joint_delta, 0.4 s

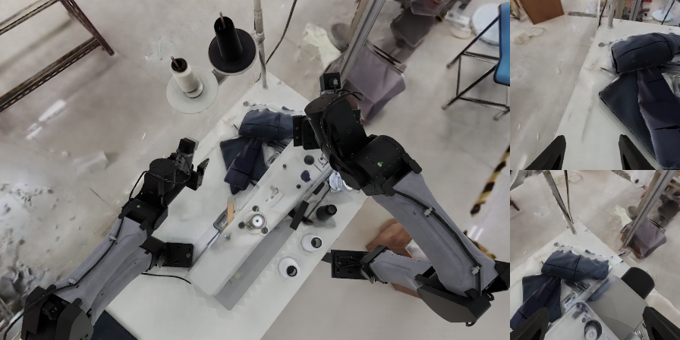R joints 41 84 93 -58 23 24, 327 -110 306, 70 10 -71, 14 -99 1, 90. L joints -21 53 20 -1 2 1, 278 203 111, 76 -32 -57, -39 -92 -1, 54. Camera 48 5 890, 25 4 -97, 5 -100 -2

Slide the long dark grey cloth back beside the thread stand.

R500500500500500500501 L542587486583603572484
